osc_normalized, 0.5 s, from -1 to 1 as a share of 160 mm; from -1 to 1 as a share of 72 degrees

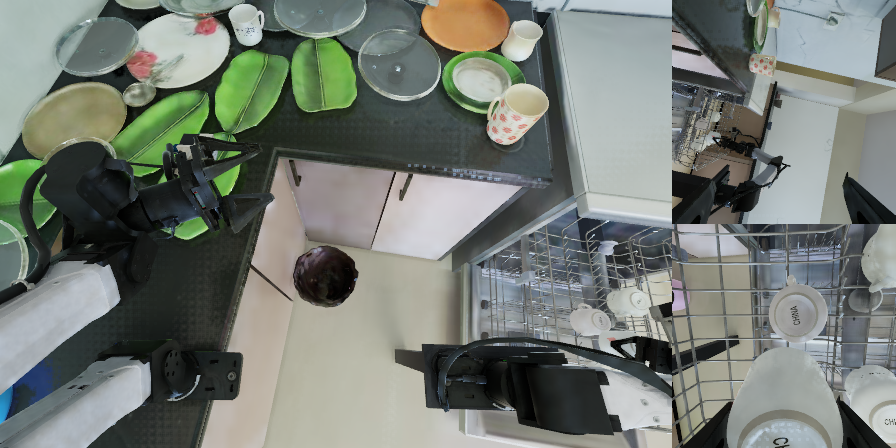R 58 -674 -215, 27 15 -95, -13 -97 -19, 69. L 269 117 181, 42 -90 -9, 21 0 98, 92. Camera 54 -3 553, 36 2 -93, 2 -100 -1

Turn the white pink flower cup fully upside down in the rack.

[0.124, -0.465, -0.049, -0.110, 0.024, -0.386, -0.40, 0.000, 0.000, 0.000, 0.000, 0.000, 0.000, -0.99]
